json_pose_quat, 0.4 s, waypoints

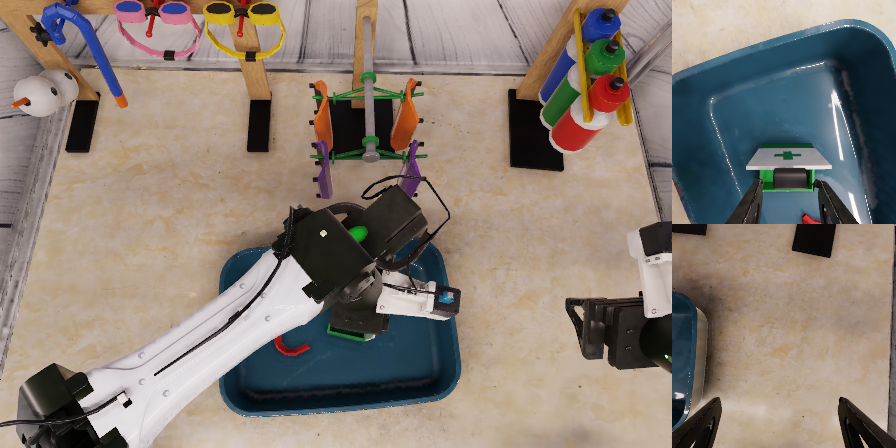R 252 -329 218, 52 6 -85, 10 -100 -1, 87. L 259 -61 130, -9 -33 -94, -98 20 3, 42. Camera 154 -4 754, 34 1 -94, 2 -100 0
{"right": {"position": [0.252, -0.329, 0.218], "rotation": [0.018, -0.962, -0.045, -0.269], "gripper": 0.087}, "left": {"position": [0.259, -0.061, 0.130], "rotation": [0.141, 0.626, -0.760, 0.099], "gripper": 0.042}}

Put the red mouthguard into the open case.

{"right": {"gripper": 0.088}, "left": {"position": [0.257, 0.004, 0.185], "rotation": [0.142, 0.633, -0.751, 0.126]}}
